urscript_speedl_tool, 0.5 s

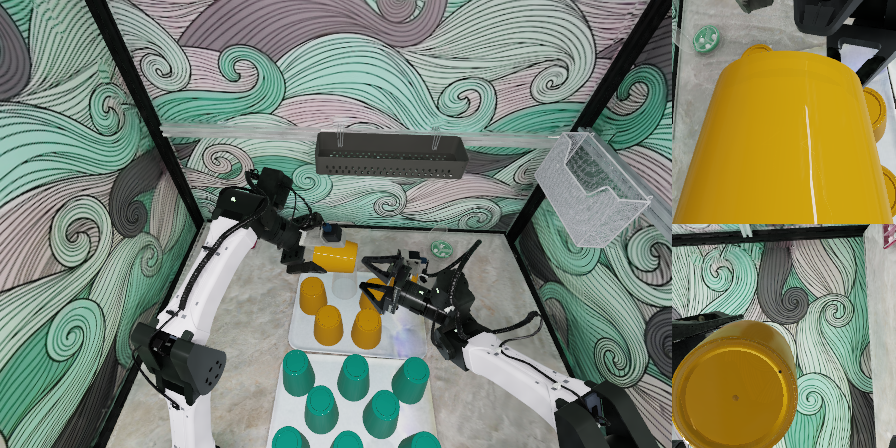R 72 585 405, -86 2 51, 1 100 -2, 92. L -22 554 441, 69 71 14, -13 31 -94, 83. Camera 852, 1 72 69, 100 -1 0

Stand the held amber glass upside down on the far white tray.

speedl(in_tool([0.000, -0.001, 0.000, 0.01, 0.00, 0.00]), a=5) # right
rq_move(0) # right
speedl(in_tool([0.071, 0.028, 0.043, -0.06, -0.07, 0.03]), a=5) # left
rq_move(139) # left
